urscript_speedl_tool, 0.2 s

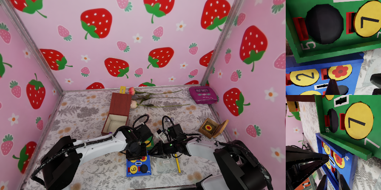R 42 752 271, -85 53 -8, 53 85 3, 19. L -20 763 261, 19 98 1, 98 -19 8, 0. Camera 810, 0 73 68, 100 0 0

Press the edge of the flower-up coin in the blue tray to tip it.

speedl(in_tool([0.006, 0.000, 0.024, 0.00, 0.01, -0.02]), a=5) # right
rq_move(205) # right
speedl(in_tool([-0.003, -0.006, 0.035, 0.00, 0.00, 0.00]), a=5) # left
rq_move(255) # left
